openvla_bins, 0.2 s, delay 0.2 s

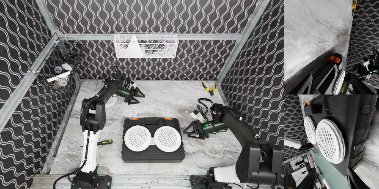R 243 207 777, -79 40 47, 62 51 60, 56. L -12 28 947, 85 35 39, 52 -55 -65, 70. Camera 879, 0 -64 -77

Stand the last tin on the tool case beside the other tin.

done
